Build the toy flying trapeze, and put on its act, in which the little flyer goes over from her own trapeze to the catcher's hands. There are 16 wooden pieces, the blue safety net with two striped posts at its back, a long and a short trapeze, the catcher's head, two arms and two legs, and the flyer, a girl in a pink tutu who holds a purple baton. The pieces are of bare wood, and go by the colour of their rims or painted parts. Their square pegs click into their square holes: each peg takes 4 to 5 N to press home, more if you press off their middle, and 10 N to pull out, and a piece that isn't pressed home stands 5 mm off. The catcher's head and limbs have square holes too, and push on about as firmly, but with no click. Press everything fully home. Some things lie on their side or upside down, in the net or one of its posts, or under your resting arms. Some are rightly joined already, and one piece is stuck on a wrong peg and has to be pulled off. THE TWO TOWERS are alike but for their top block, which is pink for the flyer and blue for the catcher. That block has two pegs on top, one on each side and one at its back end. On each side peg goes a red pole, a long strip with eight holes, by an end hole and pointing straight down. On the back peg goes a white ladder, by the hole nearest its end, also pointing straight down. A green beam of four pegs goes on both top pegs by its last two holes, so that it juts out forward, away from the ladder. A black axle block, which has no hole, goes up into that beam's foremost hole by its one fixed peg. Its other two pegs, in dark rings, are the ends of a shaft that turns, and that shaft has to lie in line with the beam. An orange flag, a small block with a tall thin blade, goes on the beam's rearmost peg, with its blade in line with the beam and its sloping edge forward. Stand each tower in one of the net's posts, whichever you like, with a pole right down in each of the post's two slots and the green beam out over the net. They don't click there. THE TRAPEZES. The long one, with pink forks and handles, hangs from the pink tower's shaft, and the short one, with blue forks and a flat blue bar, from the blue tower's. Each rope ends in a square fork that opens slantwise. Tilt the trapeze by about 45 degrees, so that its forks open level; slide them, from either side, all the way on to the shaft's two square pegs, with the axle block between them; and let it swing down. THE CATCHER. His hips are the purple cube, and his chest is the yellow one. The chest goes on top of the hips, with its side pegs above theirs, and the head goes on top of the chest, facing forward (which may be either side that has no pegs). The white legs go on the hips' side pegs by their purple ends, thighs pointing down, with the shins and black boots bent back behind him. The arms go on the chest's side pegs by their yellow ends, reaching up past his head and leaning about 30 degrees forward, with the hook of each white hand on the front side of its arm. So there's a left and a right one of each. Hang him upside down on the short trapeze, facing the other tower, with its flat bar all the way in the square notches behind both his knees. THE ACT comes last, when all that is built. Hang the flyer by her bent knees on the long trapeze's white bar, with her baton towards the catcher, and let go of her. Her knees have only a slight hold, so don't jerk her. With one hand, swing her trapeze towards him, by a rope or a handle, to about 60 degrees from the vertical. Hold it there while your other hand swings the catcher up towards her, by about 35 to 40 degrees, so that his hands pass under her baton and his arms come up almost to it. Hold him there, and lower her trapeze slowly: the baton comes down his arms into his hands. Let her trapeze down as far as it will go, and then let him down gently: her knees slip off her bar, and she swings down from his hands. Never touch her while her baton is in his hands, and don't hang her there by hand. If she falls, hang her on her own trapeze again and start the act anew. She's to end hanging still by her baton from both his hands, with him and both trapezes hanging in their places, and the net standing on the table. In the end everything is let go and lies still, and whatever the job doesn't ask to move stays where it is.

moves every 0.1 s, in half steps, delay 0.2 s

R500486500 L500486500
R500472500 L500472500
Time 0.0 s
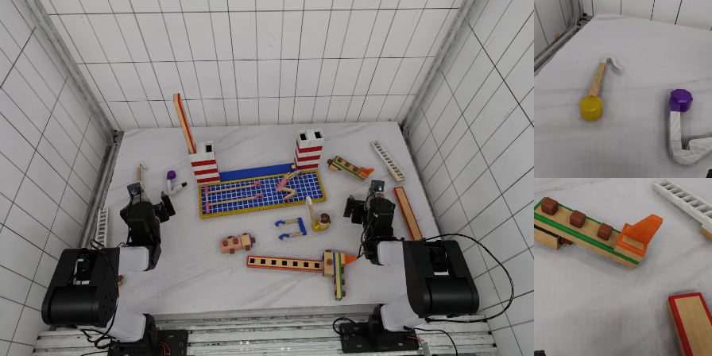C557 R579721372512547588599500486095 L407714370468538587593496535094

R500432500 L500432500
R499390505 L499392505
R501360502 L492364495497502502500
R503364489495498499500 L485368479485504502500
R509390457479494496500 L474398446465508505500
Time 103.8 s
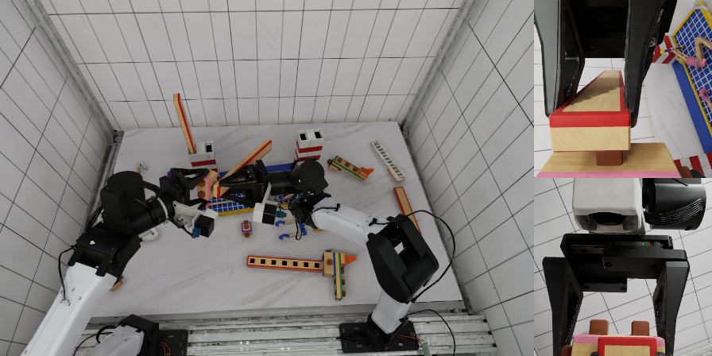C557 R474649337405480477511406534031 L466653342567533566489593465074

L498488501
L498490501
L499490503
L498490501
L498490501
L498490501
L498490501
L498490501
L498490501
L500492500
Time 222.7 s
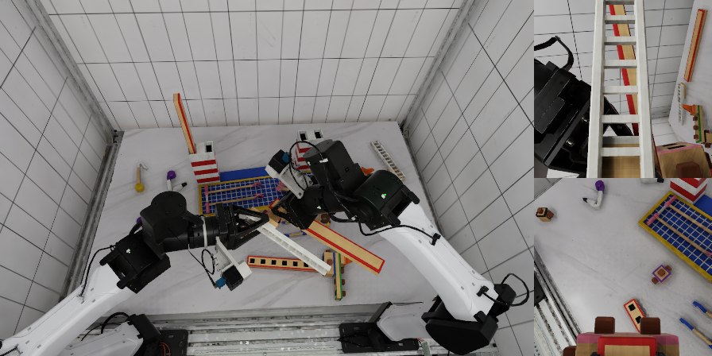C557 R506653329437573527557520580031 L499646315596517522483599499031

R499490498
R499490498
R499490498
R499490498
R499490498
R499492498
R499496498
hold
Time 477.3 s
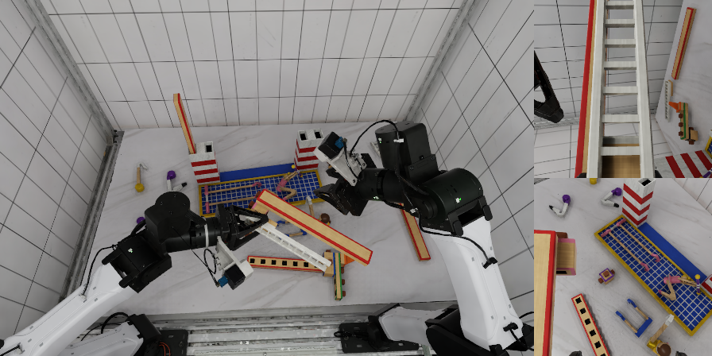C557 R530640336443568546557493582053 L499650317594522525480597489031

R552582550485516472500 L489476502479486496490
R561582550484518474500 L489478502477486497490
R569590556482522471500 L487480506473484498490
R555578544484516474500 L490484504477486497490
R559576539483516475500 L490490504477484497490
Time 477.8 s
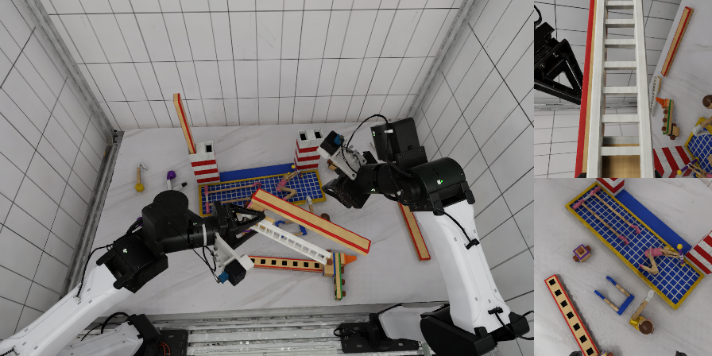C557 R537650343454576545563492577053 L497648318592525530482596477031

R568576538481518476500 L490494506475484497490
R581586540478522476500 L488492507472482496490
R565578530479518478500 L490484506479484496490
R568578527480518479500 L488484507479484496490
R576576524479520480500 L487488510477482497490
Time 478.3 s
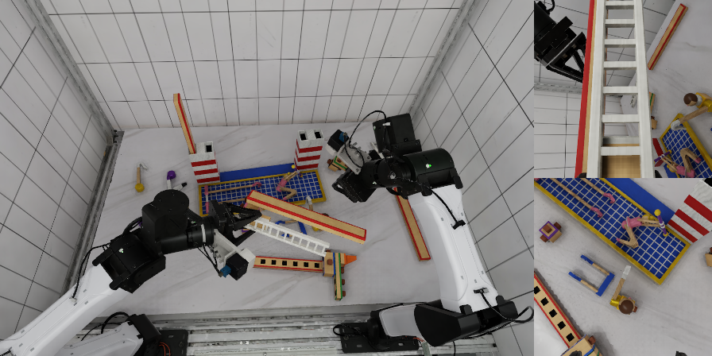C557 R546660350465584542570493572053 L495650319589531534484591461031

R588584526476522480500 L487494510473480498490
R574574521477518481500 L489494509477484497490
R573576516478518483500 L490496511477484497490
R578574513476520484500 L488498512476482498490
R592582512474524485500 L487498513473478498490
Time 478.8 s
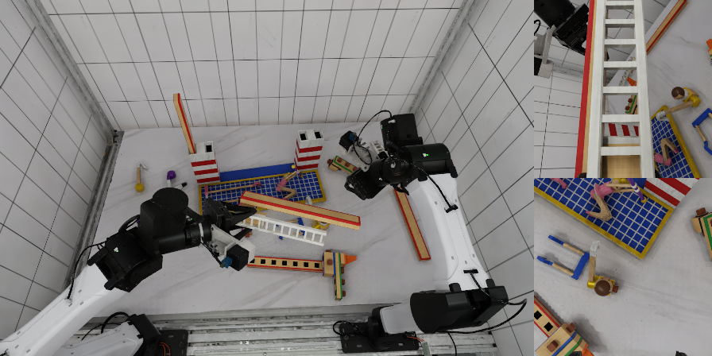C557 R557670355474589539577495564053 L493651320585537539489583446031

R578572509477520486500 L490494511479482496490
R578572504476518487500 L487496510479482496490
R582570504477520489500 L487498513477480497490
R592576505475524490500 L485500514475478497490
R579570499475520490500 L487496513482482497490
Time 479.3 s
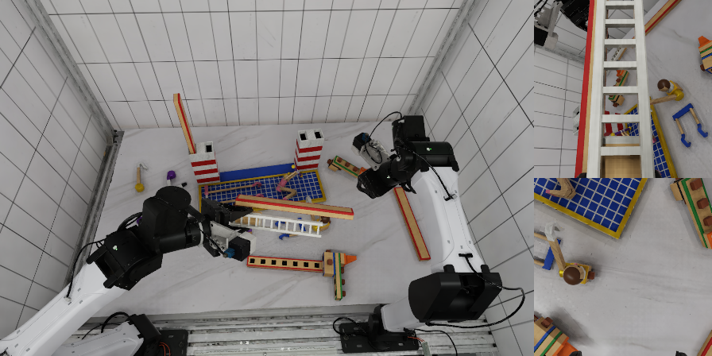C557 R569678360481592535584497553053 L491653322580543542495574433031

R576568498476520491500 L485498514482480497490
R581568498479522492500 L484500517479478496490
R592574498477526493500 L481500519477474497490
R579568494477522493500 L484496517482480497490
R577568495478520495500 L483498518482478497490
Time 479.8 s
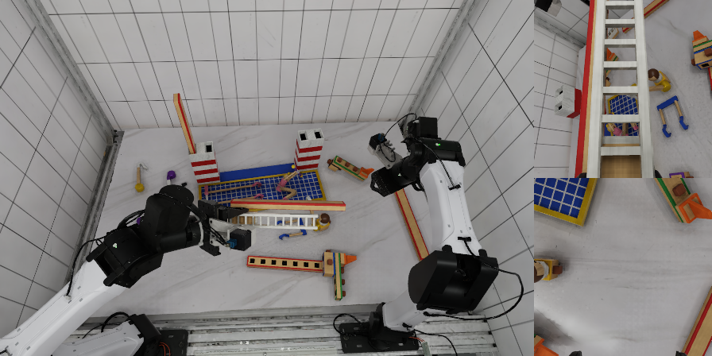C557 R583686363487594532591499541053 L488656323575550544502565424031

R578568497479522496500 L481500519480476498490
R589574500479526496500 L479504520477474497490
R576566494480522498500 L483500515482480497490
R572564498482522497500 L481504514482478497490
R573564505485522498500 L481504514480476498490
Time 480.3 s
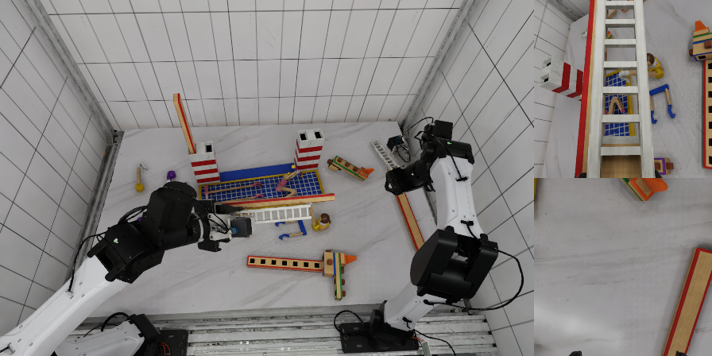C557 R594693367490595529595500531053 L486659325569555546511555417031

R582572511485526498500 L480506517478474499490
R571562506485522498500 L483502515483478499490
R566560511488520496500 L482504516483478499490
R562560521491518496500 L479508515480476498490
R567570529491520496500 L475510517478472499490
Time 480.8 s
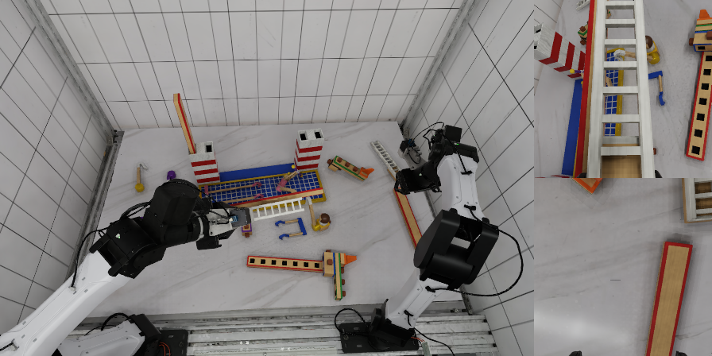C557 R604702371492596528598502520053 L483662327563562547521545413031

R558562514489518497500 L481504514485478498490
R549568515489516497500 L476512515480474498490
R541570522489514497500 L471518518476468498490
R534560517488512496500 L477514516479472501490
R527556507488510496500 L473518514477468500490
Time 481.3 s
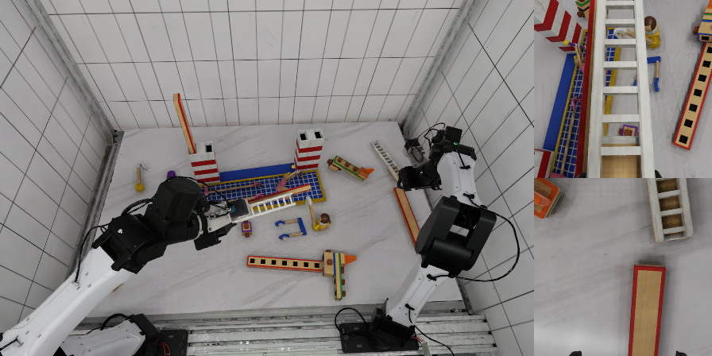C557 R611712381494595530599502513053 L478667329554570547535532412031

R523548495486508497500 L469522514475466501490
R520536490488506496500 L460530515469460503490
R517536485486506497500 L458538516466456502490
R515534479485506498500 L461538512466458502490
R514532477485506498500 L465534507471462502490
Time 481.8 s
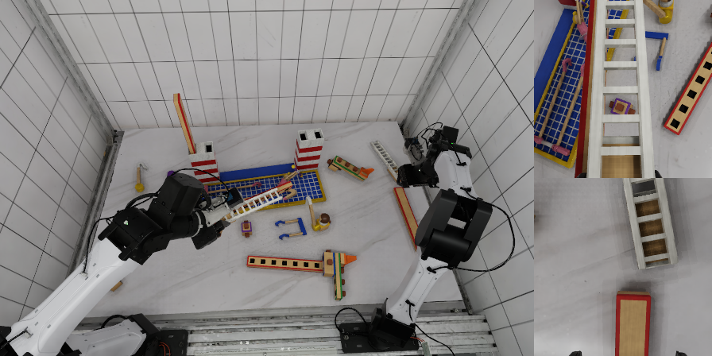C557 R613715384495595531599501511053 L473674332543579544553517417031

R515532474485504498500 L468528505476468503490
R515532474485504498500 L478516502483478503490
R515532474485504498500 L479514501485482502490
R515532474485504498500 L482512502488484503490
R514532473483504499500 L482512504489484502490
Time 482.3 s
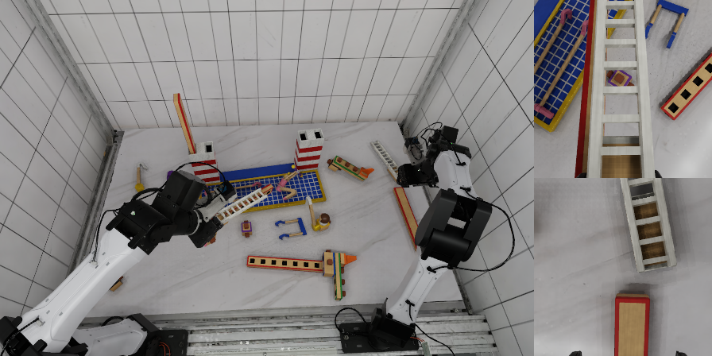C557 R613715385496595532599501511053 L468679332535585539565507425031

R514532473483504499500 L483514503489484502490
R512530474485504498500 L485512502489486502490
R511524477486504499500 L484516500490488504490
R511522477487504498500 L486518499489488505490
R510522478487504498500 L486514499490492504490
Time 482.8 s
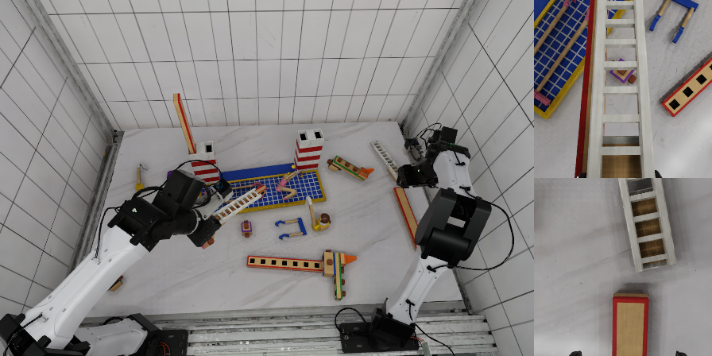C557 R613716384496595530599500511053 L467680332533586538570504429031

R509522476487504498500 L487514498493494504490
R510522478488504500500 L489510497495496503490
R509522476488504500500 L492508498495496503490
R510522478488504500500 L492508498495498503490
R509522476487504501500 L492508498495498503490
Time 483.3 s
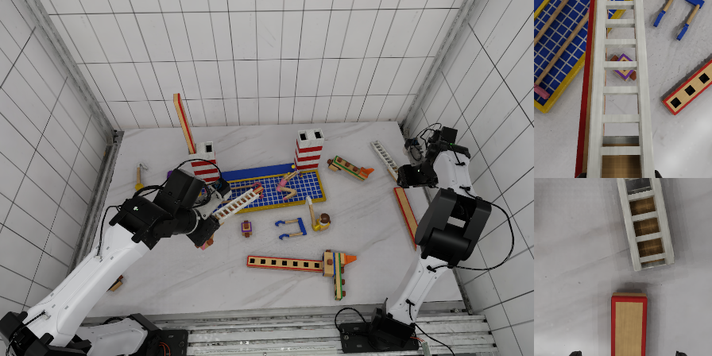C557 R613716384497595530599500511053 L466681333532587537572503431031

R509522476487504501500 L492508498495498503490
R509522476488504500500 L493508497495498503490
R509522476488504500500 L492508495
R509522476488504500500 L492508495495498503490
R509522476488504500500 L493508497495498503490
R509522476487504501500 L493508497
R505522478488502500500 L493508497
R503520482489502502500 L493508497
R504518484491502501500 L493508497
R502516485491502501500 L493508497
R502516485491502501500 L495504499
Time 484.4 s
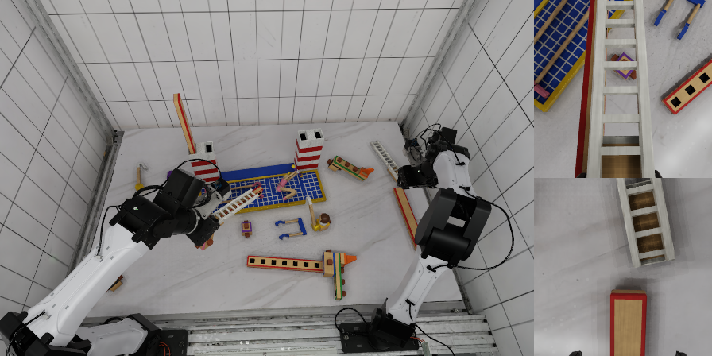C557 R614717384497596529599500510053 L466682333531588536572502431031

R502516485491502501500 L496502498
R502516485491502501500
R502516485491502501500
R501516486492502502500
R502512487494502501500
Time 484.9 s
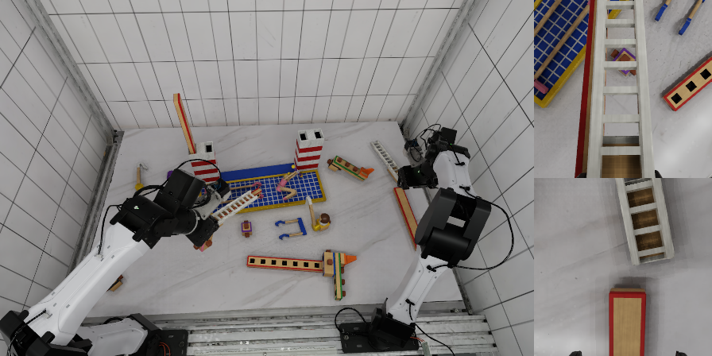C557 R614717383497596528599500510053 L466682332531588535573502431031

R501512490494500501500
R501512490
R501510490
R501508490
R502508492
R502508492
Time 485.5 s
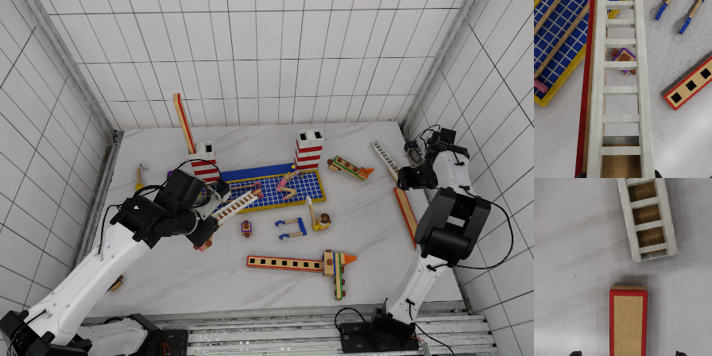C557 R614718382497597526599500510053 L465682332531588535573502431031

R502508492
R502508492
R502508492
R502508492
R502508492
R502508492
R503506493
R501504495
R502502496
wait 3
R503512501
R502524503
R501540509
R501546513502502499500
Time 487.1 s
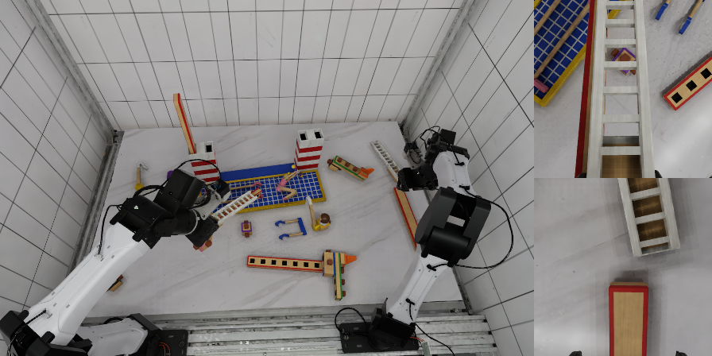C557 R614720382496597524600501510053 L465682332531588535573502431031

R502538515
R502528518
R503520520505502497500
R502514518506502499500
R501516513
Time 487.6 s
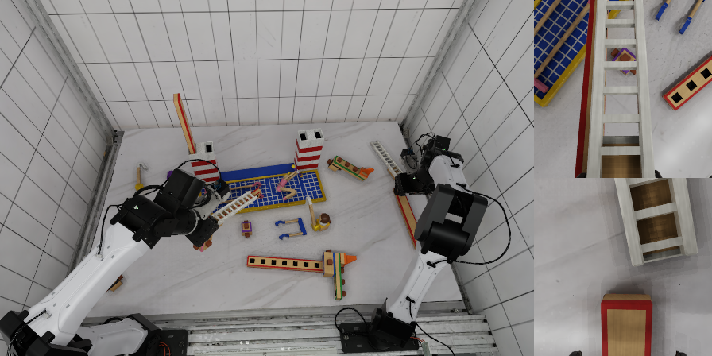C557 R614727382497597523600501509053 L465682332531588535573502431031

R498516513
R497518511
R497518511
R496520512
R496514512
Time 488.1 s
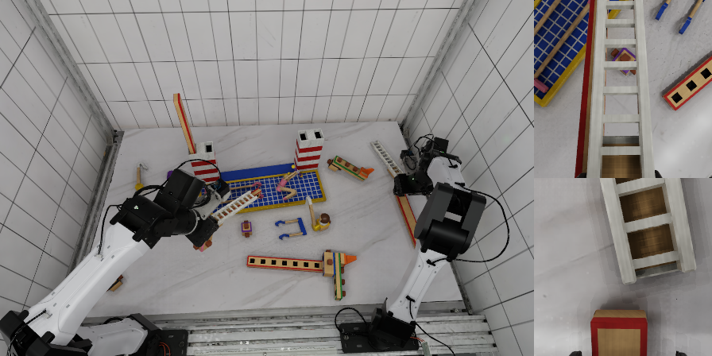C557 R615730383497597524600501508053 L465682332531588535573502431031

R495508510
R495504508
R494502509
R495502508
R495500508
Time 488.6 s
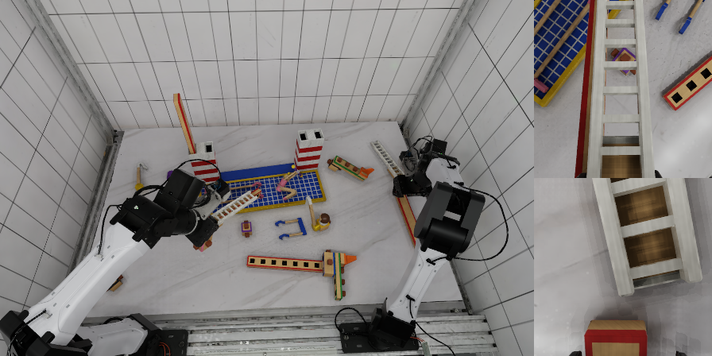C557 R615732384497597524600501508053 L465682332531588535573502431031

R494502506
R494502506
R494502506
R494502506
R494500506
R494500506
R494498506
R494498506
R494498506
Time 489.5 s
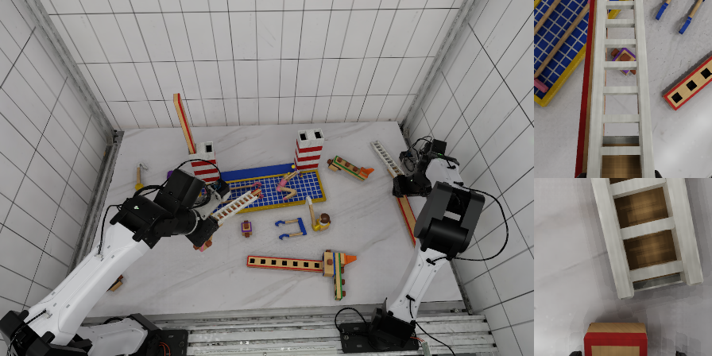C557 R615732384497597525600501508053 L465682332531588535573502431031

R496498505
R496498505502498499460
R496498505502498499460
R496498505502498499466
R496498505502498499470
R496498505502498499470
R496498505502498499470
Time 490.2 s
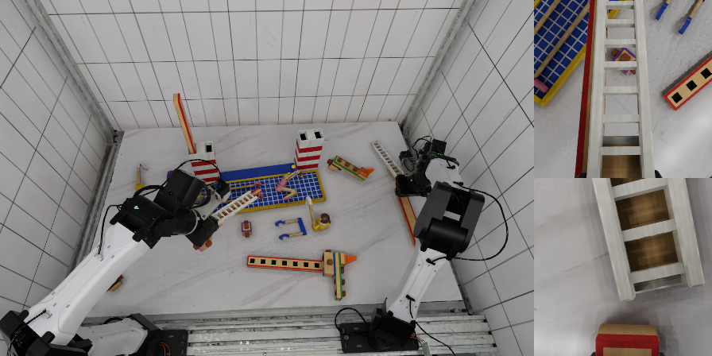C557 R615732384497597525600501508031 L465682332531588535573502431031

R498484504
R499468503
R494428501
R490388499503498498490
R472352503510490494490
R454332502517484490490
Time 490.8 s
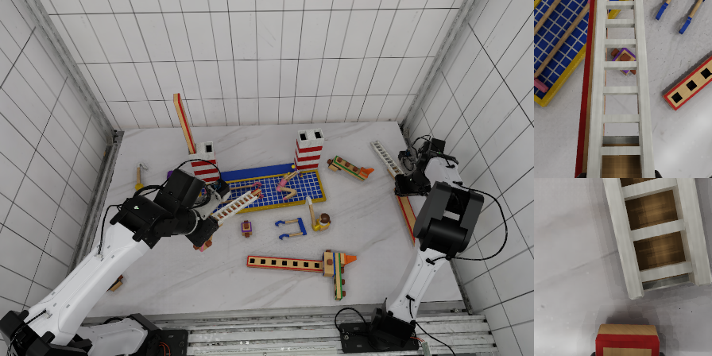C557 R614729385497597524600501509031 L465682332531588535573502431031

R462364495515486491490
R451370497518480487490
R441378496520476483490
R423370498525470480490
R408356500533466477490
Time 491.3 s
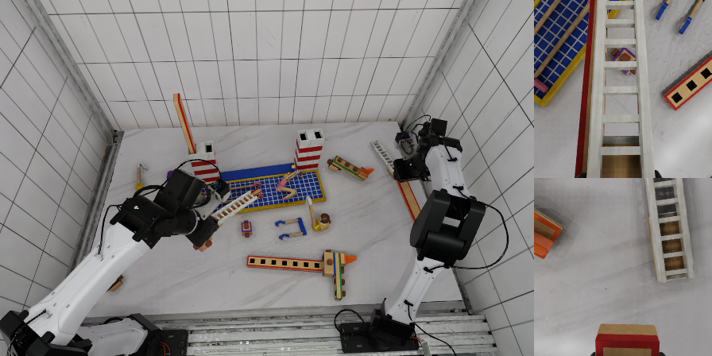C557 R605708387499595532598494519031 L465682332531588535573502431031

R406358492535466476490
R410372487535466476490
R412386486538468477490
R412392486540468478490
R412394483543468478490
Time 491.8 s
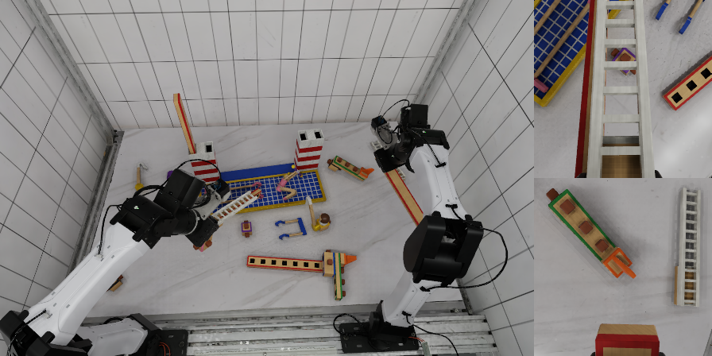C557 R580685386500586551588476542031 L465682332531588535573502431031

R411390484547468481490
R421398482546472484490
R431406483546476486490
R445416487540480489490
R446420484540482489490
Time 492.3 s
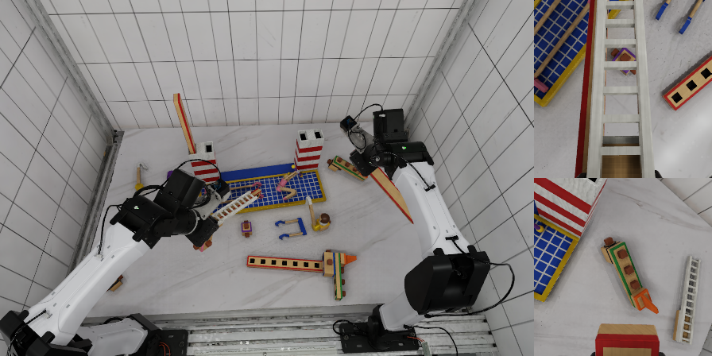C557 R561673380493575566574459554031 L465682332531588535573502431031

R442420482541482491490
R443424479541482494490
R443422476545482496490
R442420474546482498490
R445424475543482497490
